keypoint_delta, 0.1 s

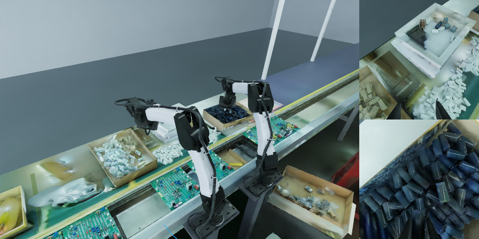R 298 718 1188, 4 85 52, 98 6 -16, 16. L -146 637 887, 11 67 73, 99 0 -15, 42. Camera 824, 0 56 83, 100 0 0

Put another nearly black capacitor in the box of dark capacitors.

R497521504514504494501502495 L500500500496500501505500499
